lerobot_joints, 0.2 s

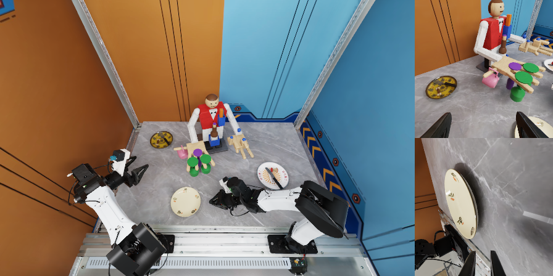R joints 54 91 33 18 -23 71, 167 37 53, 9 78 -62, -8 -61 -79, 17. L joints 48 59 55 -58 74 63, 249 339 284, 80 -55 -24, -57 -82 -1, 71. Camera -123 55 885, 64 1 -77, 0 -100 -1
{"right_j1.pos": 54.2, "right_j2.pos": 91.1, "right_j3.pos": 32.8, "right_j4.pos": 17.8, "right_j5.pos": -22.7, "right_j6.pos": 71.4, "right_grip.pos": 18, "left_j1.pos": 48.3, "left_j2.pos": 59.4, "left_j3.pos": 54.6, "left_j4.pos": -58.2, "left_j5.pos": 74.4, "left_j6.pos": 62.5, "left_grip.pos": 75}

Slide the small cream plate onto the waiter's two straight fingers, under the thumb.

{"right_j1.pos": 56.5, "right_j2.pos": 96.1, "right_j3.pos": 35.9, "right_j4.pos": 20.5, "right_j5.pos": -20.3, "right_j6.pos": 73.7, "right_grip.pos": 18, "left_j1.pos": 48.3, "left_j2.pos": 59.4, "left_j3.pos": 54.6, "left_j4.pos": -58.2, "left_j5.pos": 74.4, "left_j6.pos": 62.5, "left_grip.pos": 75}
